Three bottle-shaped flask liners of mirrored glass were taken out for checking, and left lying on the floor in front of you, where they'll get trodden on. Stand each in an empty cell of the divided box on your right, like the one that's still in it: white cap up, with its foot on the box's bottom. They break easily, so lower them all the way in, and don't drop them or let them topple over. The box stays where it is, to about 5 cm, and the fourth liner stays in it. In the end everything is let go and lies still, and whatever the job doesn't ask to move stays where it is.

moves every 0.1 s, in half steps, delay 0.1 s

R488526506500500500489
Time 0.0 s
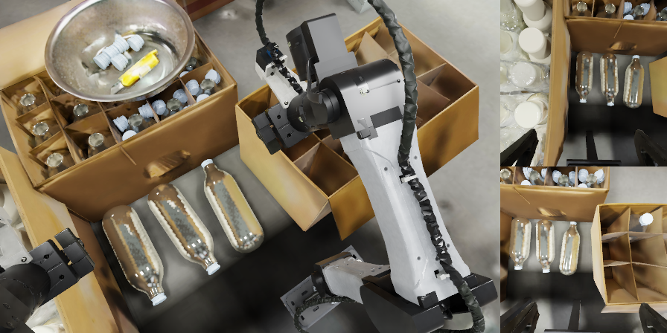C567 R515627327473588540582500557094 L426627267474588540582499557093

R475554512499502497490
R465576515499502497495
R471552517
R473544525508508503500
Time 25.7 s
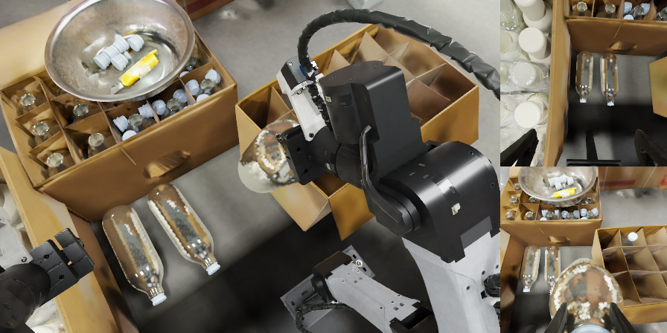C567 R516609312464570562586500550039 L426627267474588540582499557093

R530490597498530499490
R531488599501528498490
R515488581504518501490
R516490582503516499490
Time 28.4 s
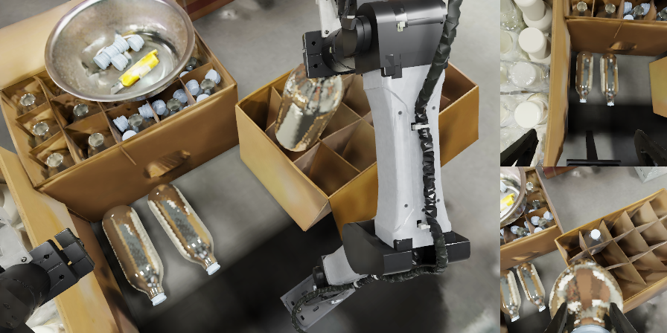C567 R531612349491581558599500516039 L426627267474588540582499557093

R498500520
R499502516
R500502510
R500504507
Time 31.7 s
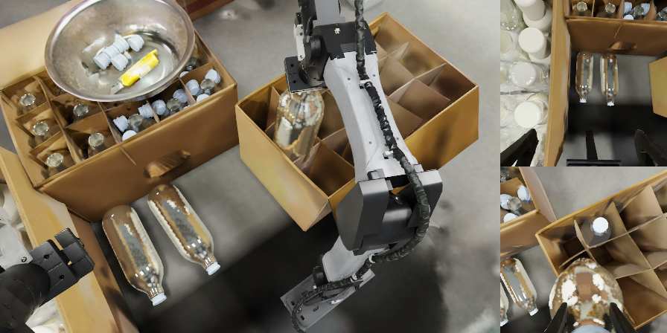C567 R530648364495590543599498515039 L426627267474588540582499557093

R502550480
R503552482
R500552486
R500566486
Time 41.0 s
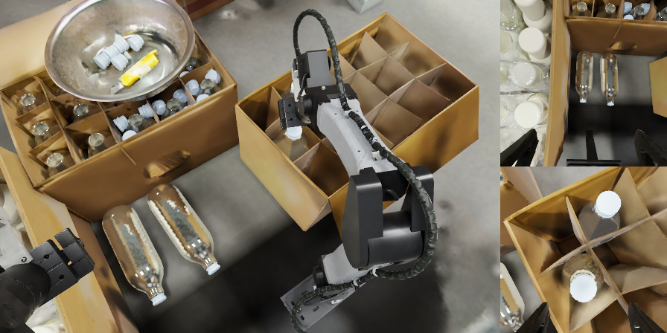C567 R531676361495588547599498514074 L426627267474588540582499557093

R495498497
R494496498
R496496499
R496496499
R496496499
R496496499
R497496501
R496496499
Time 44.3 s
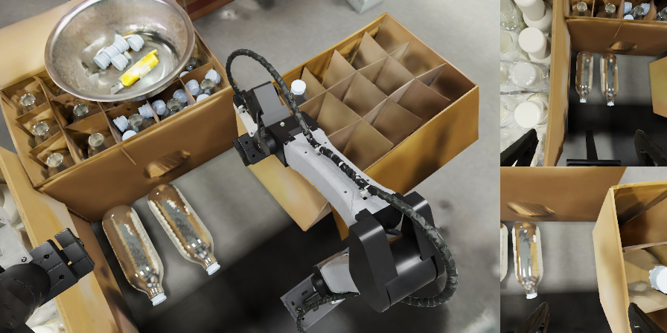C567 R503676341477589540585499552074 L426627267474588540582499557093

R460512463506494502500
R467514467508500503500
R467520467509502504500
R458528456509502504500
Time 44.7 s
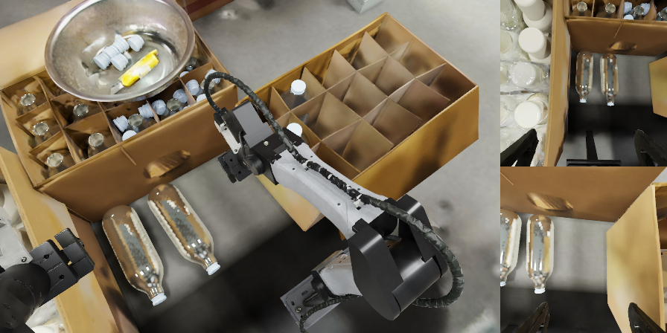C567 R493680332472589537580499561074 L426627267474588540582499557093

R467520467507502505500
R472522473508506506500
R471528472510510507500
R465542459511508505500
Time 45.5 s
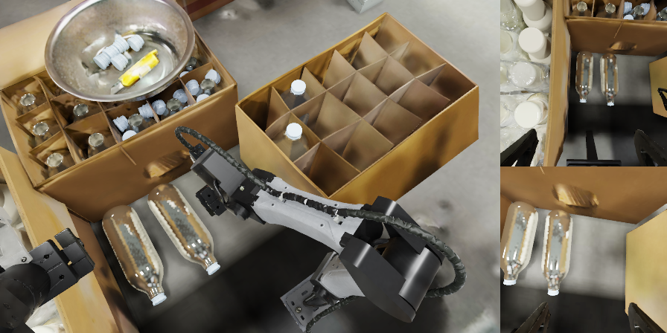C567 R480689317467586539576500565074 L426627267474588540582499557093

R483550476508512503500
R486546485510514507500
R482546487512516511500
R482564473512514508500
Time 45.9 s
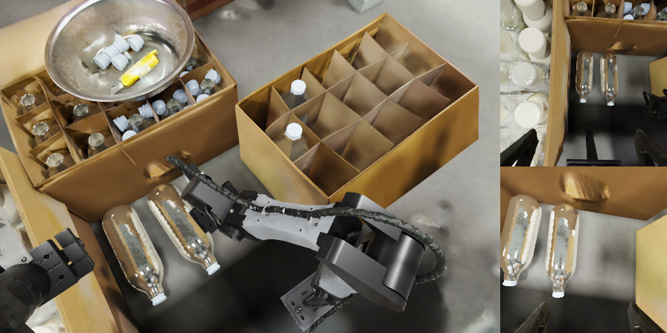C567 R476698310467585540576499565074 L426627267474588540582499557093

R488550479510512507500
R489546485510514510500
R486546488513514514500
R486564478514512512500
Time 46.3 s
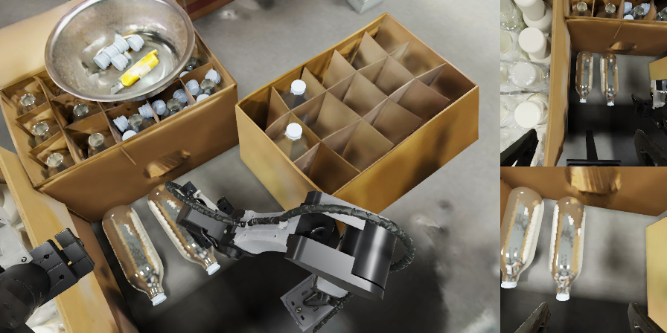C567 R472707304466584542576498565074 L426627267474588540582499557093

R494550484512512508500
R494544488514514512500
R490544490516514516500
R490562479514512515500
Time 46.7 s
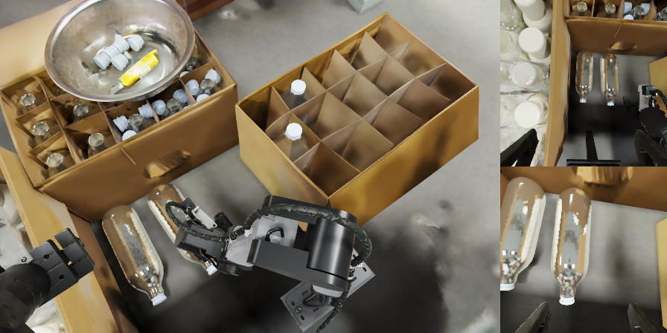C567 R471716299466583544576498565074 L426627267474588540582499557093

R501548488512512511500
R498542492513514514500
R495542494515514517500
R498562482516512516500
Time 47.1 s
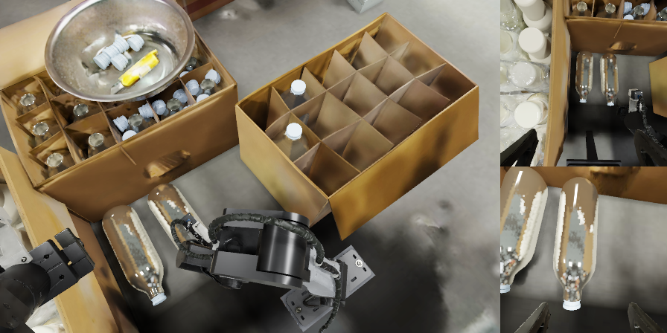C567 R469727294463580547577497564074 L426627267474588540582499557093

R504544491513512514500
R498536496515512517500
R490536498516514523500
R496552492516512519500
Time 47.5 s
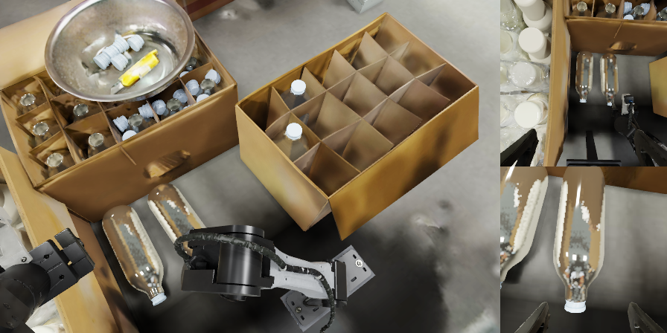C567 R469738289462578550577497564074 L426627267474588540582499557093

R507542493513512514500
R508526503511512515500
R504518508513514516500
R510522507513512514500
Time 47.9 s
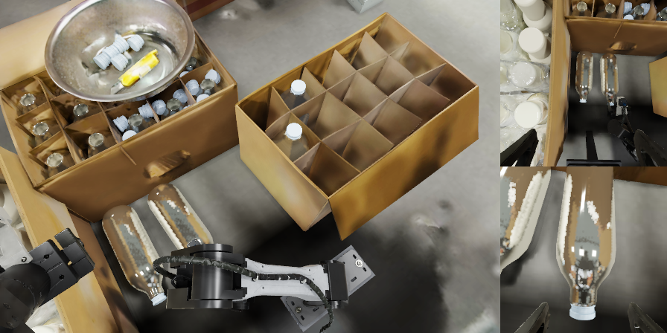C567 R468747285459574552577498564074 L426627267474588540582499557093

R517522504510510510500
R517514507510510510500
R518510510510510507500
R518508510510510507500
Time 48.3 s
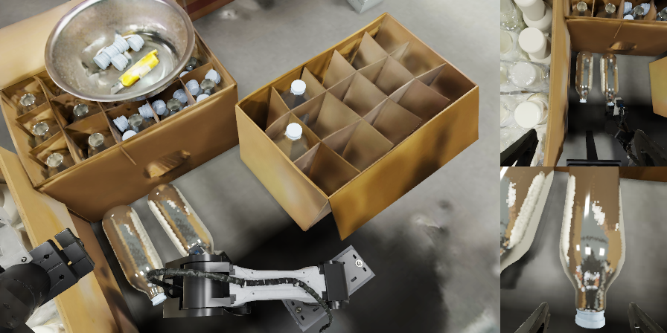C567 R467752283456572554577500564074 L426627267474588540582499557093

R519508511509510504500
R522508510509510504500
R522510510508510503500
R524506512509510501500
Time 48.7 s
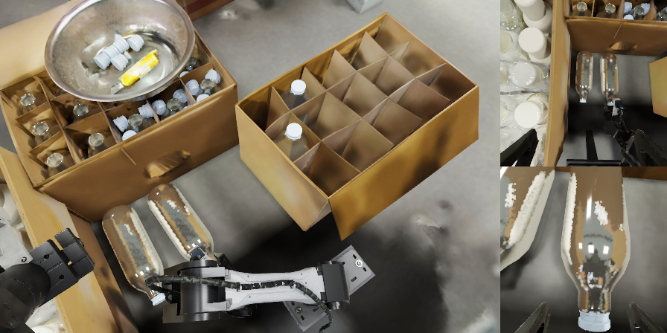C567 R466755282454570555577501563074 L426627267474588540582499557093

R523500513509510501500
R523496516507510500500
R525494517507508500500
R525496517507508500500
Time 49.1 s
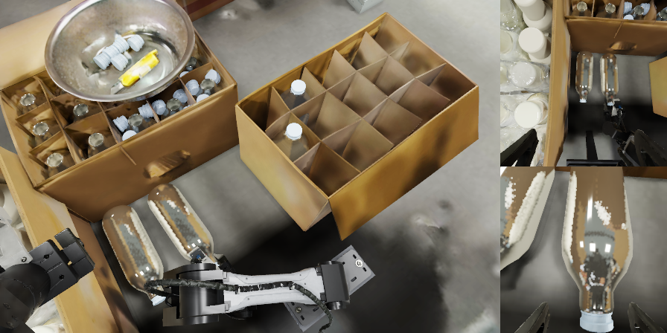C567 R466755282454569556578501563074 L426627267474588540582499557093

R525496517507508500500
R527496517507508497500
R527498517507508497500
R529498518507508497500
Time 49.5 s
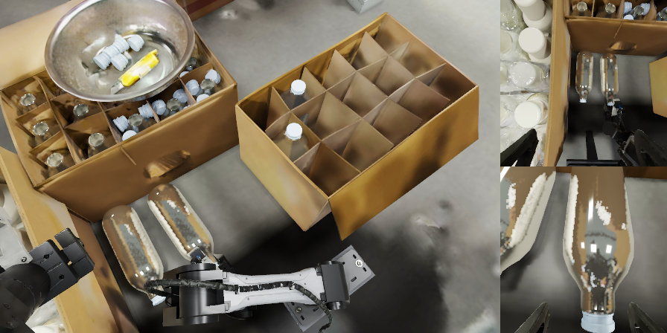C567 R466755282453569556578502563074 L426627267474588540582499557093

R527498517507508497500
R527496517507508497500
R527496517507508497500
R529498518507508497500
R527496517507508497500
R527498517507508497500
R527498517507508497500
R527496517507508497500
R527496517507508497500
R527498517507508497500
R527498517507508497500
R527496517507508497500
R527496517507508497500
R527498517507508497500
R527498517507508497500
R527498517507508497500
R527496517507508497500
R527496517507508497500
R526498515507508497500
R523498513507508497500
R523498513506506499500
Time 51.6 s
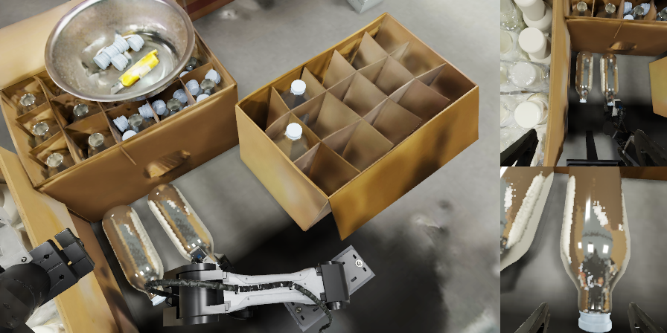C567 R466755282454568557578501562074 L426627267474588540582499557093

R521498512504506498500
R521500512504506498500
R521500512505506496500
R521500512505506496500
R521500512505506496500
R521500512504506498500
R521500512505506496500
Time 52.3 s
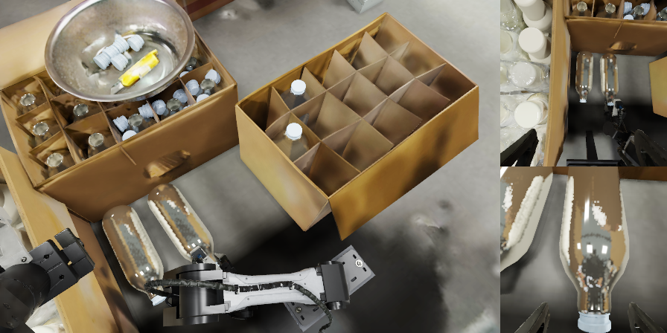C567 R467755283454568557579501562074 L426627267474588540582499557093

R520500509504504498500
R520500509504504498500
R519500508
R516498509
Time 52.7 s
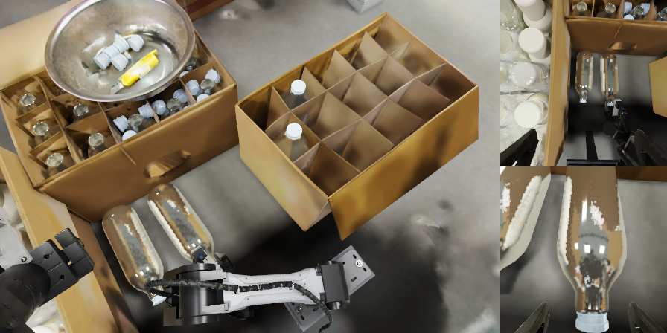C567 R467755283455568558579500561074 L426627267474588540582499557093

R514498507
R514498507
R510516510511504505500
R506536512519504511500
R503550509526502515500
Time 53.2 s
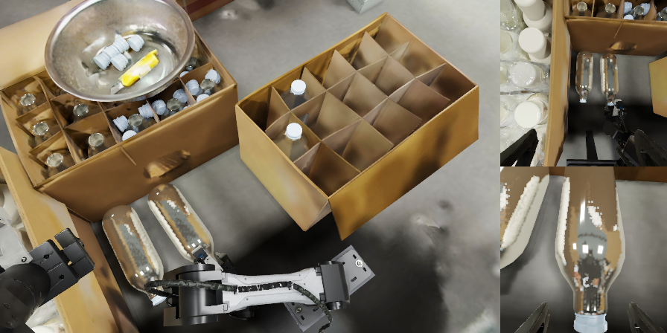C567 R468757284455566559580500561074 L426627267474588540582499557093

R499542509528502519500
R490516510524502519500
R484502513519502518500
R486498513514502515500
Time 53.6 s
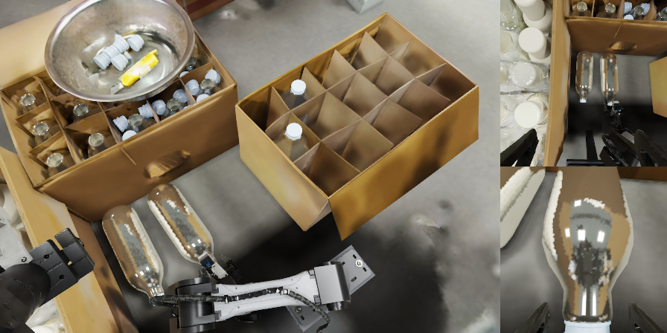C567 R469767284451558565579498561074 L426627267474588540582499557093

R492506512512502511500
R502506511509502504500
R503506509508502503500
R502504508506502502500
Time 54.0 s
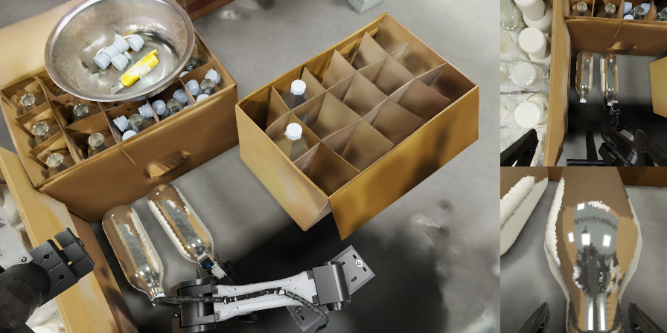C567 R467769285448553567579500561074 L426627267474588540582499557093

R500508510
R505512511
R508510510
R509504508
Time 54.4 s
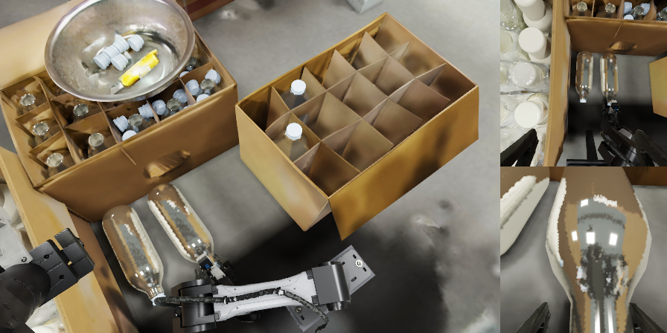C567 R465771285448552568579500561074 L426627267474588540582499557093

R509498508
R507496507
R507496507
R507496507
R506496509
R507496507
R507496507
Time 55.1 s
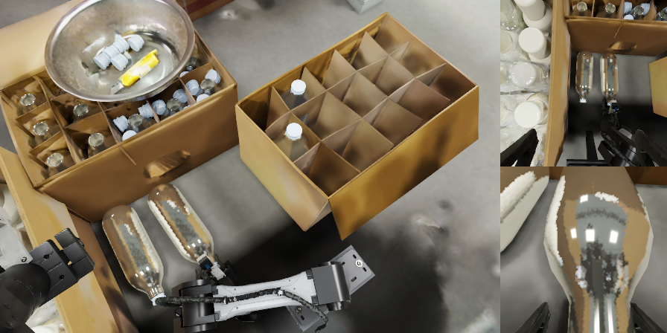C567 R466771285448552568579500561074 L426627267474588540582499557093

R507496507
R507498507
R507498507
R507498507
R507498507
R507498507
R507498507
R505498506
R505498503
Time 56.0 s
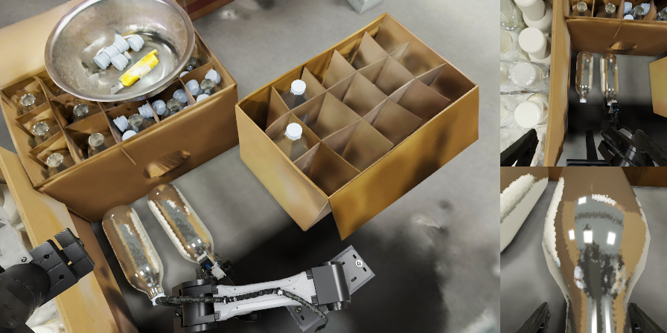C567 R466771285448551568579499561074 L426627267474588540582499557093

R505498503
R504500501
R504500501
R506500502
R504500501
R504500501
R504500501
R504500501
R504500501
R504500501500500500495
R504500501500500500495
R502500501500500500490
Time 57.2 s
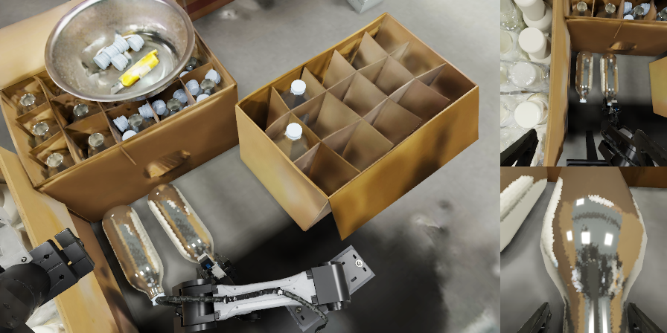C567 R466771285448551569580499561071 L426627267474588540582499557093

R502500501500500500490
R502500501500500500490
R502500501500500500490
R502500501500500500490
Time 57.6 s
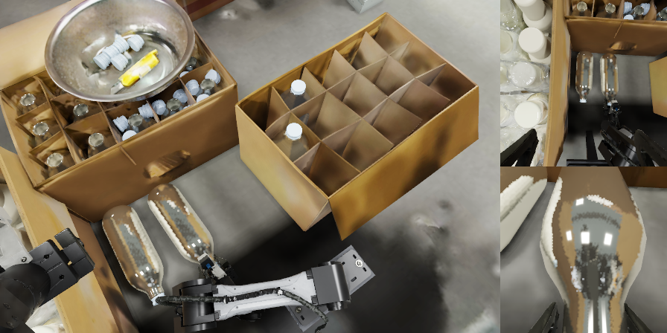C567 R466771285448550569580499561056 L426627267474588540582499557093

R502500501500500500490
R502500501500500500490
R500500500500500500490
R498500499500500500490
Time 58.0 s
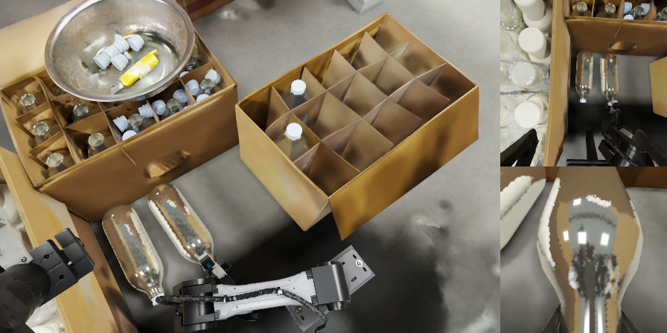C567 R467771286448550569580499560042 L426627267474588540582499557093

R497500498500500500490
R497500498500500500495
R497500498498500499495
R498470496500500500495
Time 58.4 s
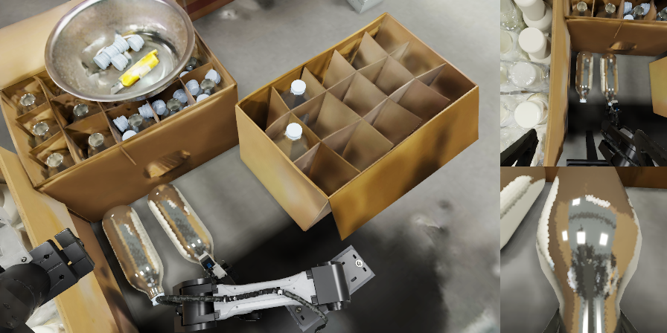C567 R467771286448550569580499560041 L426627267474588540582499557093

R500440493502500501505
R496402495504500505500
R482370497506502512500
R461350504510502521500
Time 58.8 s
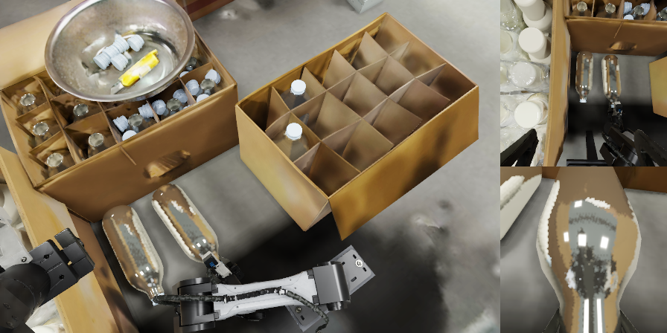C567 R472765286451554569579493561041 L426627267474588540582499557093

R447340510511504527500
R441338518512504528500
R439338526512504528500
R445378523512504525500
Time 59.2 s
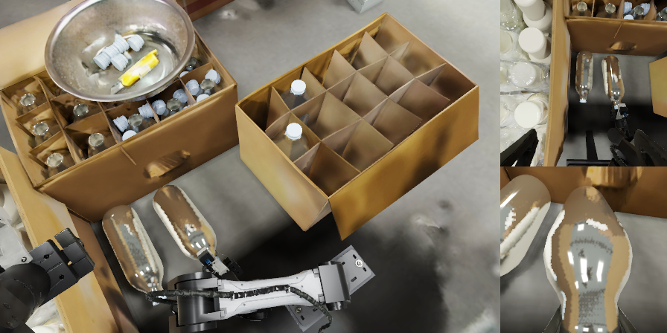C567 R471749286450552569578493562041 L426627267474588540582499557093

R456418514508504523500
R468454504507504517500
R472460502505504518500
R472460502505504518500
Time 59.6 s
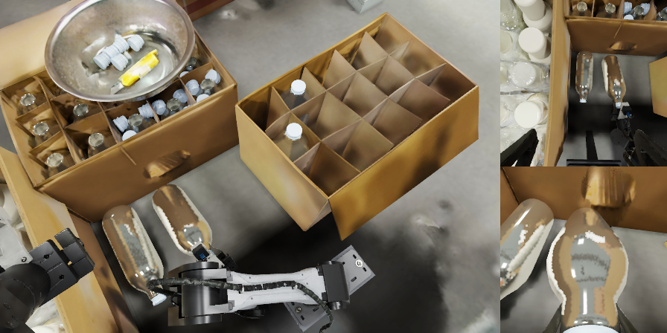C567 R467738289448549570578494562041 L426627267474588540582499557093

R472460502505504518500
R470460501505504518500
R470460501505504518500
R472460502505504518500
R472460502505504518500
R470460501504504519500
R470460501504504519500
R470460501504504519500
R470460501504504519500
R470460501504504519500
R472460502505504518500
R473464503503504517500
R479472502503504514500
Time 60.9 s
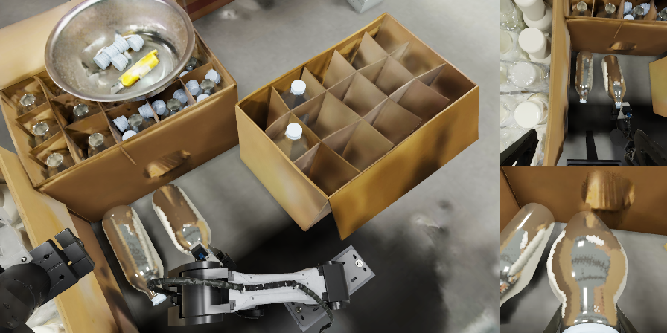C567 R466737289448547571579495561041 L426627267474588540582499557093

R484480501501502513500
R486482500502502511500
R486482503502502511500
R486482503502502511500
R486482503502502511500
R486482500501502513500
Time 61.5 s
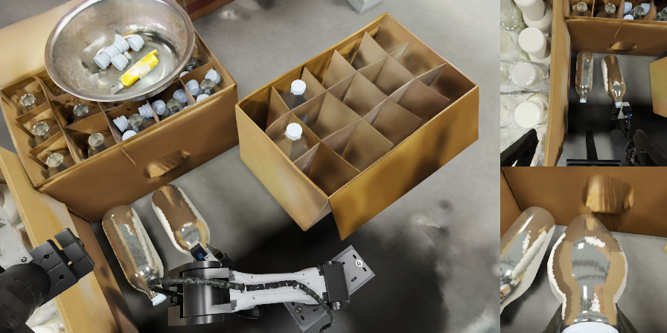C567 R466736289448546571579495561041 L426627267474588540582499557093

R486482500501502513500
R487484501500502510500
R487486501500502510500
R487486501500502510500
